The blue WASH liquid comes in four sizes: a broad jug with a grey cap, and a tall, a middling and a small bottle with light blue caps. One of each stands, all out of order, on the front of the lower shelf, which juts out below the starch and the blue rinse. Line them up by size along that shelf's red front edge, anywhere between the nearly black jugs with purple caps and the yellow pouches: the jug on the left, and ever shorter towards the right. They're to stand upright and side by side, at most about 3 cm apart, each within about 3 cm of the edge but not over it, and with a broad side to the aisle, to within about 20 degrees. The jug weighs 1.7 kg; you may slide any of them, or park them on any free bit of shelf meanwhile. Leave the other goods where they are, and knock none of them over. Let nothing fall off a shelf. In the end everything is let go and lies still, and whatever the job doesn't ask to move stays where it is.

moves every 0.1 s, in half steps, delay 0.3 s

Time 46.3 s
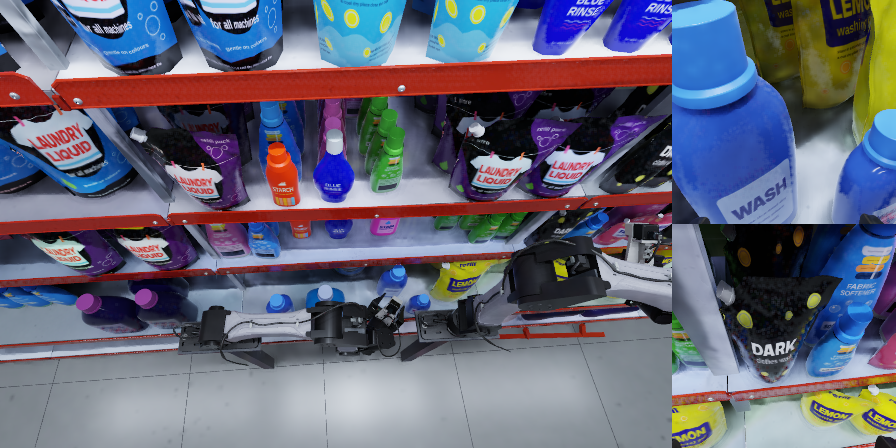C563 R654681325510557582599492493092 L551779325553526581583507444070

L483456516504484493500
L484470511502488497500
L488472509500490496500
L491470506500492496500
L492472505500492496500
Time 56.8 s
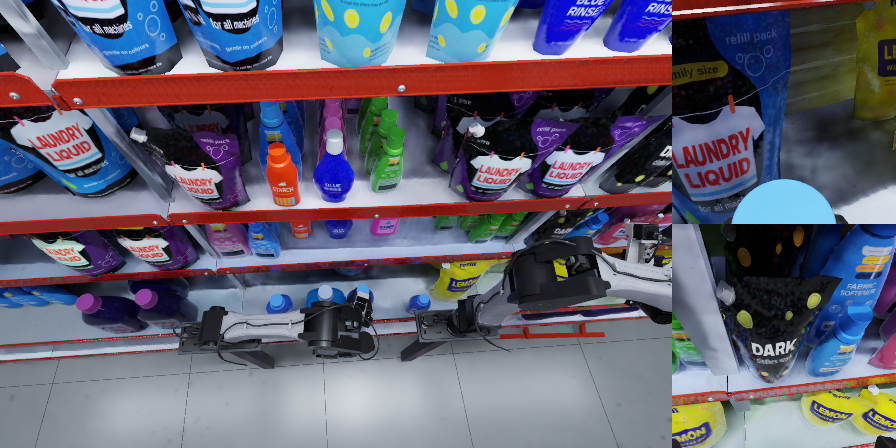C563 R654681325510557582599492493092 L525767328532515594594504467040

L484544500499506525500
L485548498498506527500
L485548498498508527500
L485548498498508527500
L497518486495510516500
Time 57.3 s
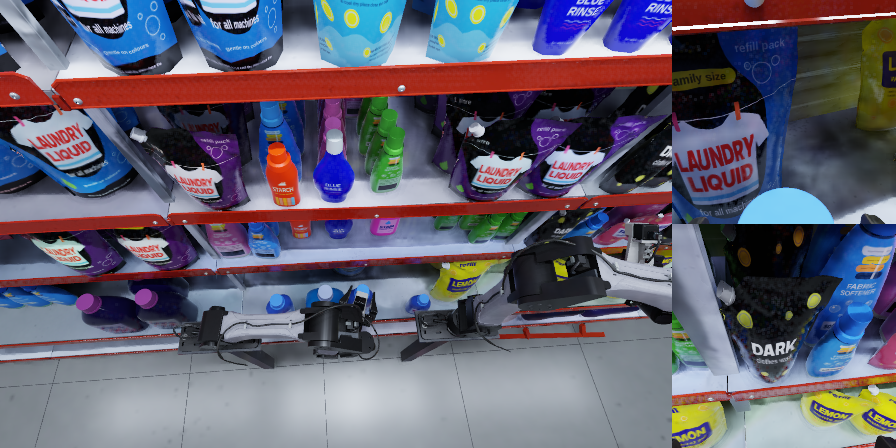C563 R654681325510557582599492493092 L525765328530512595595502470069

L513482475490514501500
L508472463483520501500
L509466454476524502500
L506470452468528506500
L501482452464532513500
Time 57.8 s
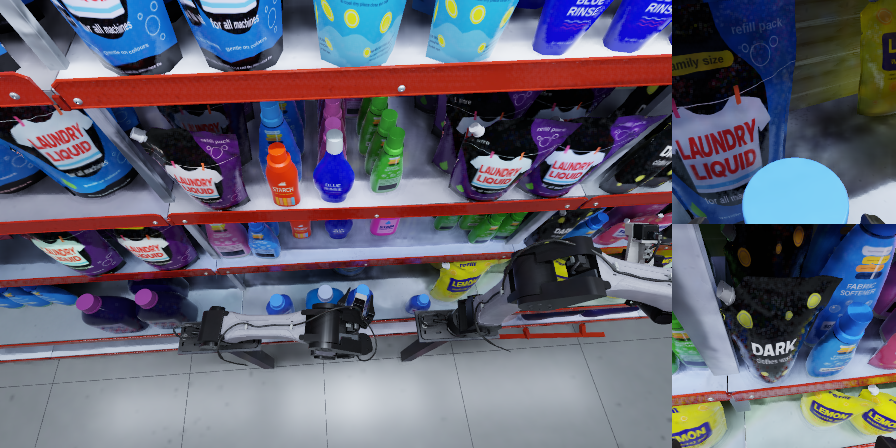C563 R654681325510557582599492493092 L523768326534517593594506465069

L491492453463536519500
L488498453460536523500
L487500452461538526500
L490498452461538526500
L486498454463538527500
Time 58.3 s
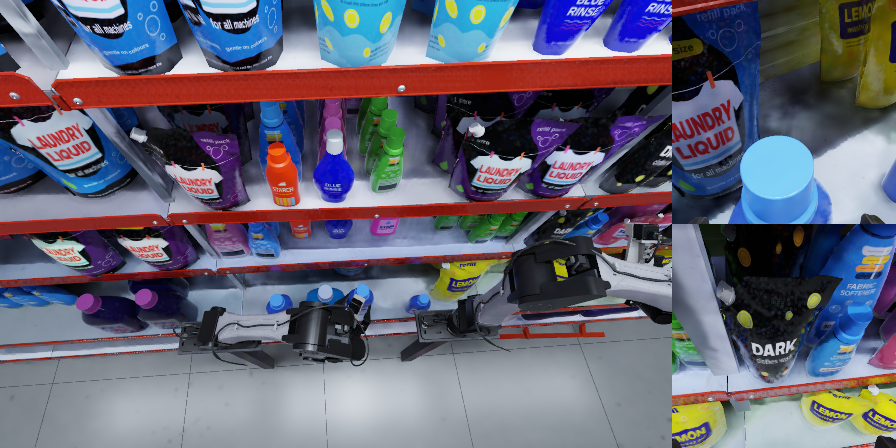C563 R654681325510557582599492493092 L521764318548536580585504448069

L482502456465540530500
L476504458468540534500
L472506465468540537500
L468506469470540538500
L463506468472542539500
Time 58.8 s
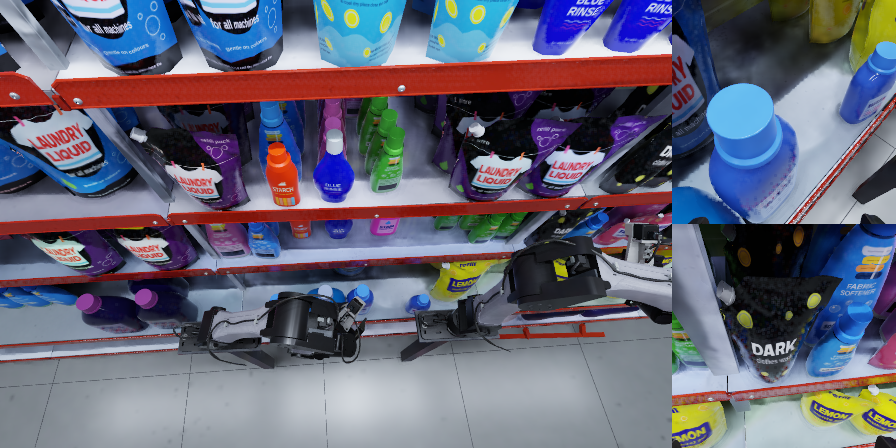C563 R654681325510557582599492493092 L518763309557559557570501429069

L457510467475542541500
L454510468476544544500
L451510468478544545500
L448510471479544546500
L448508471479544546500
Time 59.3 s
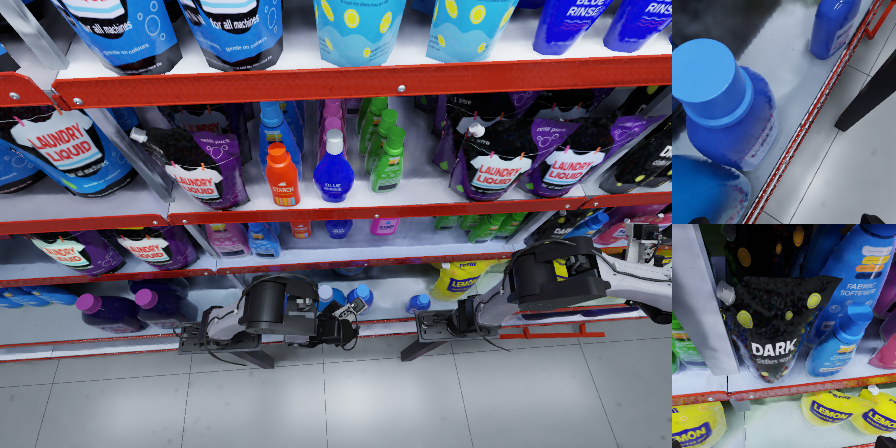C563 R654681325510557582599492493092 L514763304554577534553501415069

L452506471479544546500
L456498473482542545500
L454496475483542544500
L449496476485542545500
L445494479485542547500
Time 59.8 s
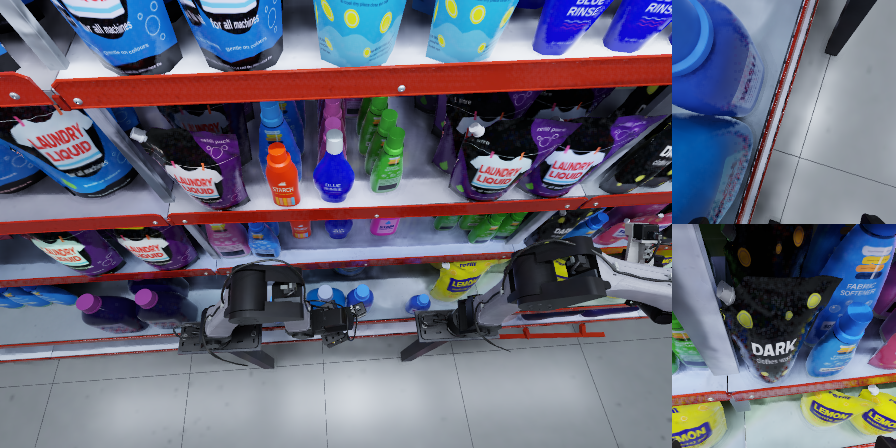C563 R654681325510557582599492493092 L507766301537592515531503405069

L441492481487542548500
L440490483490542548500
L432494485491540550500
L427496486493538554500
L421500487495538555500
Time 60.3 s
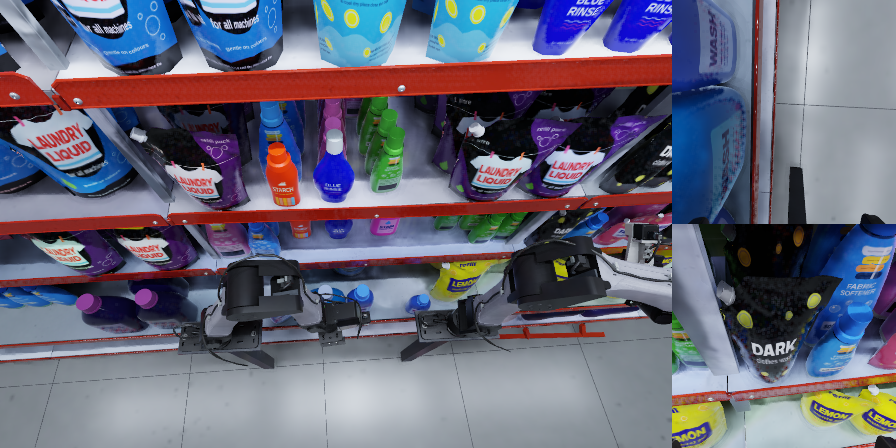C563 R654681325510557582599492493092 L502766299518598505507504400069

L417504487498538557500
L410502490502540559500
L412500491504540559500
L414494495509540559500
L414492499511540558500
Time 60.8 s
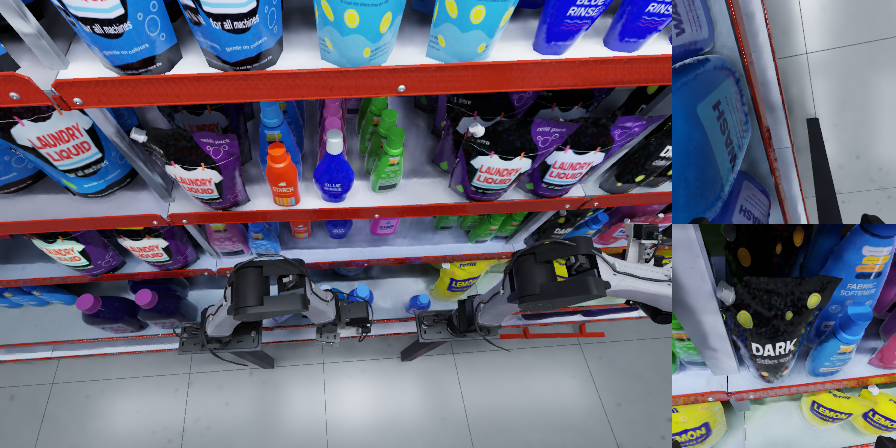C563 R654681325510557582599492493092 L496766298495600504484503401069

L413490506513540559500
L410488509516538559500
L411484512519538558500
L412482514521538557500
L412480517522538556500
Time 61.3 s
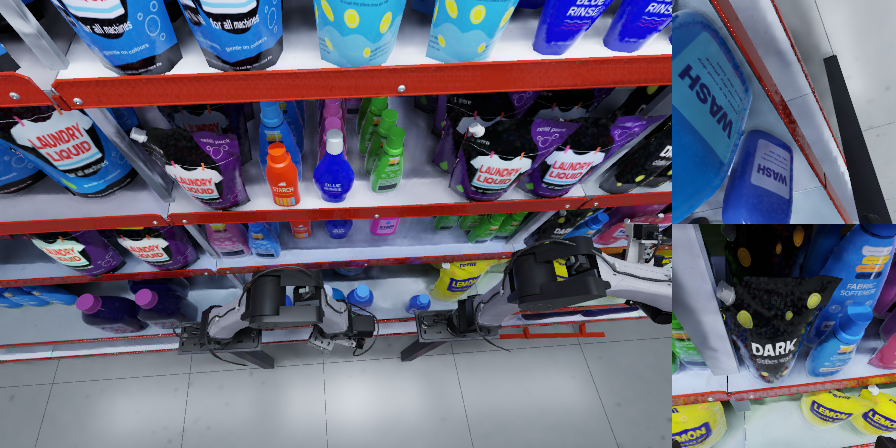C563 R654681325510557582599492493092 L489768298474595515460504408069

L415478521524538557500
L417474525527538556500
L420472529530538555500
L420470531533538553500
L421468534536536552500
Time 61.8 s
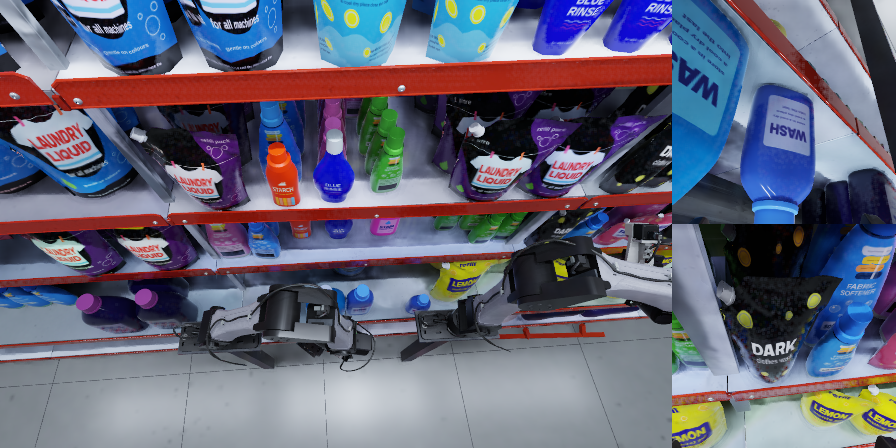C563 R654681325510557582599492493092 L481770299460585535440504420069

L422464537537536551500
L425462539538536549500
L426460542542536546500
L425458543544536547500
L432454539536524541500
